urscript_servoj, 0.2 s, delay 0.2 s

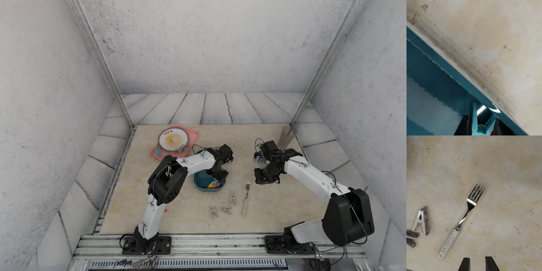R joints 17 81 59 -60 -8 6, 244 -204 119, 10 18 -98, 19 -97 -16, 16. L joints -46 122 90 -46 3 0, 306 -21 42, 11 -19 -98, -72 -69 5, 20. Camera -139 59 879, 67 0 -74, 0 -100 -1
servoj([0.2987, 1.4181, 1.0366, -1.0469, -0.1389, 0.1123]) # right
rq_move(213) # right
servoj([-0.7955, 2.1344, 1.5623, -0.8024, 0.0599, -0.0086]) # left
rq_move(201) # left

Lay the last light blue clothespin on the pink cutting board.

rq_move(214) # right
servoj([-0.7859, 2.1729, 1.5194, -0.7371, 0.0659, -0.0070]) # left
rq_move(200) # left
